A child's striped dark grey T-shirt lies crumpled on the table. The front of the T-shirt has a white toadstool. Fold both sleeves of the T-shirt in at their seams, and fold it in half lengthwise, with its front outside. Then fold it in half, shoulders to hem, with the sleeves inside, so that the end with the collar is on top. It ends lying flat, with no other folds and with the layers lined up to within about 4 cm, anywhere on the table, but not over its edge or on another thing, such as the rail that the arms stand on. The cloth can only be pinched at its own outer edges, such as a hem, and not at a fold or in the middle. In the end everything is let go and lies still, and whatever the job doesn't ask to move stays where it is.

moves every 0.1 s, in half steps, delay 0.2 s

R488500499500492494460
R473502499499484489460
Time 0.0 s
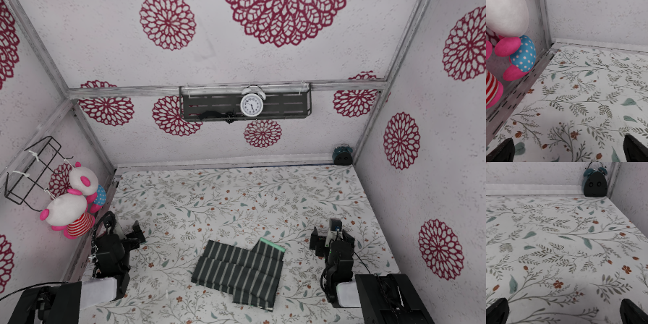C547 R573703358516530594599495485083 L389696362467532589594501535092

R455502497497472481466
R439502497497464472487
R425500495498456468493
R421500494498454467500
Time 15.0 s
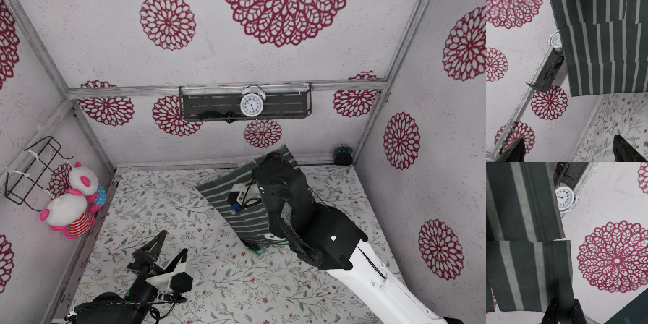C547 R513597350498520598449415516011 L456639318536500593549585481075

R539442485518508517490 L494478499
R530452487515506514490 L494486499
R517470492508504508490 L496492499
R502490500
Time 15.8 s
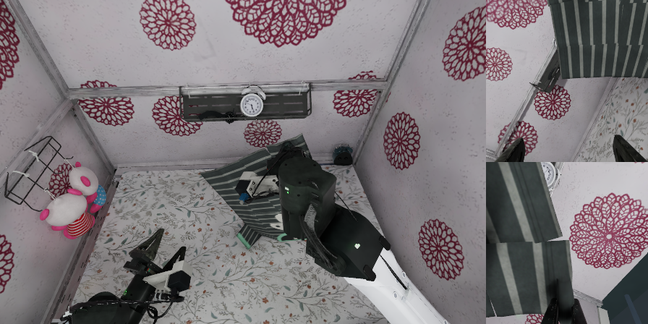C547 R520587347502509600458410509011 L456636318536499593550585482075

R491512504
R495510503
R498506500
R498506500
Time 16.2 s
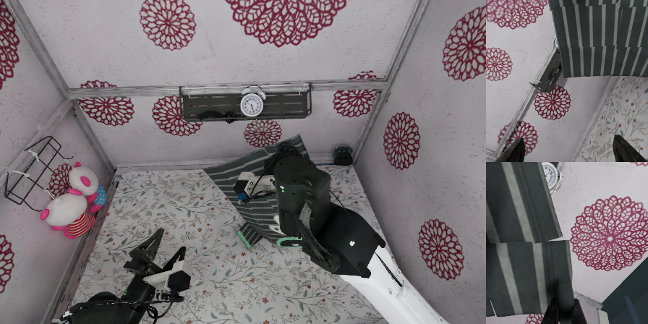C547 R518588348502510599457410510011 L456636318536499593550585482075

R498506500
R500506500
R500504500
R498504500
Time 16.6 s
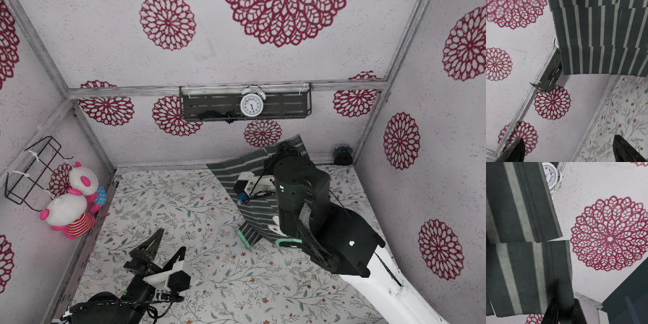C547 R518588348502510599457410510011 L456636318536499593550585482075

R498504500
hold
hold
hold
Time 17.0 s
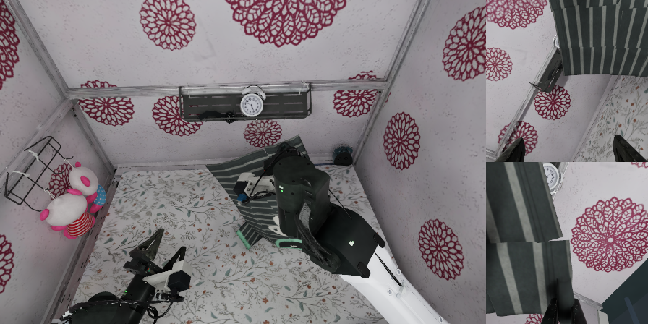C547 R518588348501511599456411511011 L456636318536499593550585482075

hold
hold
hold
hold
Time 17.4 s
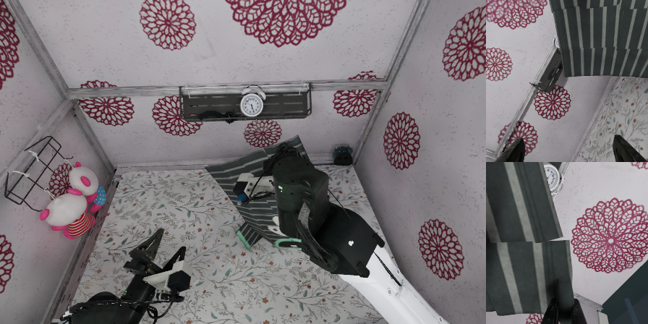C547 R518589348501511599456411511011 L456636318536499593550585482075

hold
hold
hold
hold
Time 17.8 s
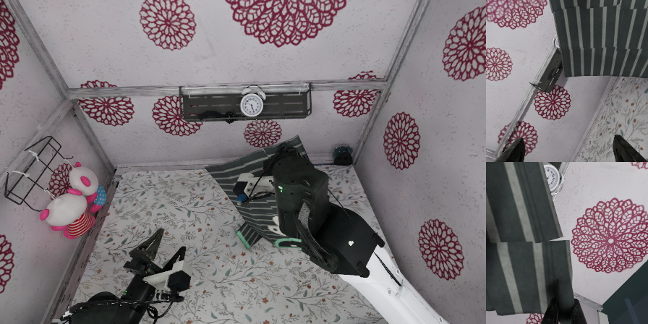C547 R518589348501511599456411511011 L456636318536499593550585482075

hold
hold
hold
hold
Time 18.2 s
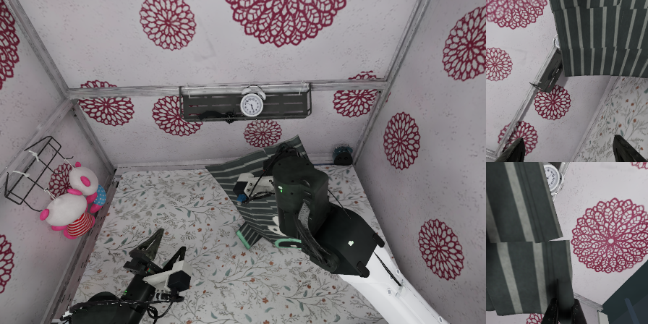C547 R518589348501511599456411511011 L456636318536499593550585482075

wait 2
L506500524503508497500
L512502549503516495500
L519500573505524489500
L540504576505536487500
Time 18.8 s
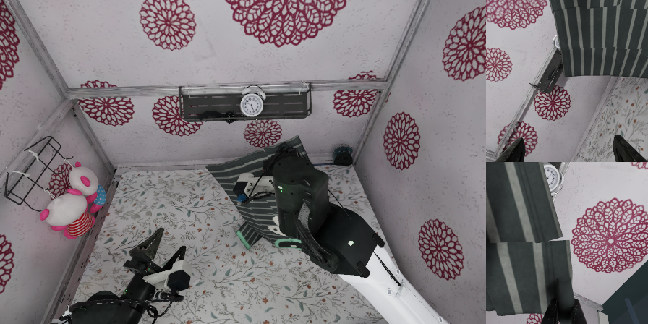C547 R518589348501511599456411511011 L454635324534498594551584483075

L554504570506546485500
L557500566509550482500
L554494565511550480500
L547484559514548479500
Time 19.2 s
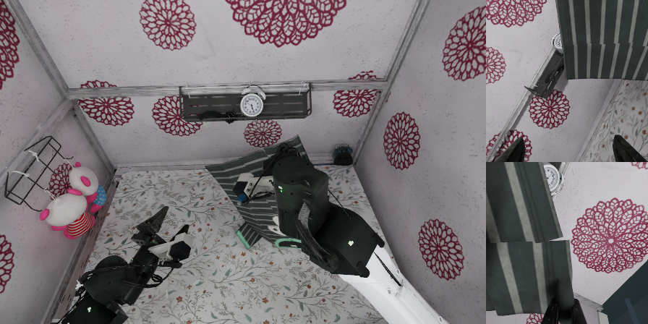C547 R518589348501511599456411511011 L457638337544499590551583476075

L545476559516548479500
L543466558518546478500
L539456557520544478500
L539460559520544478500
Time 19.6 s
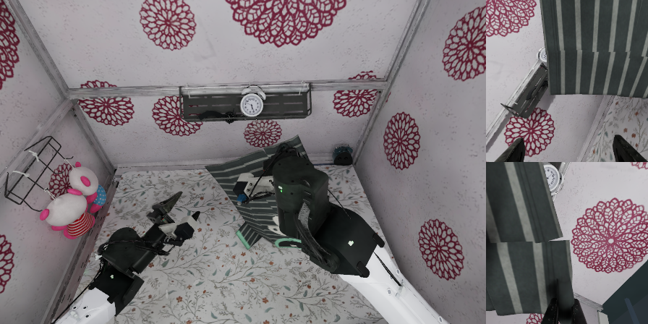C547 R518589348501511599456411511011 L461642351559495581552579467075

L536464561520546478500
L530470545517538482500
L532472535514528487500
L537470526511518490500
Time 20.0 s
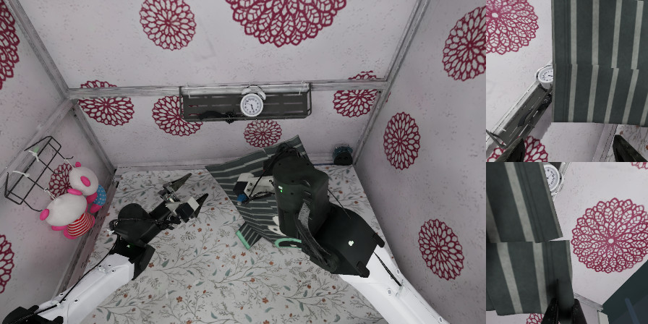C547 R518589348501511599456411511011 L467639365572484567553575461075

L533472523508512494500
L529488526503506497500
L531502522
L529506522
